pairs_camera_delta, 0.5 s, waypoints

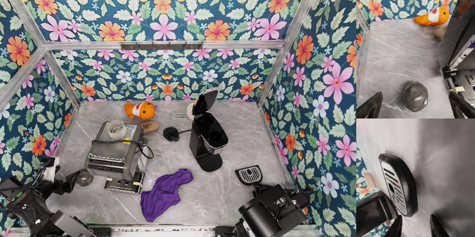R 346 316 872, -18 -15 97, 8 98 17, 34. L -453 214 794, 23 -37 90, 97 19 -17, 90. Camera 904, -1 -63 -78

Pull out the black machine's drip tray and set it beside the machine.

R: position x=+9 y=-38 z=-59 rotation rx=+2.8 ry=+1.1 rz=-2.6 grip=+1 | L: position x=+0 y=+0 z=+0 rotation rx=+0.1 ry=+0.1 rz=+0.0 grip=+1
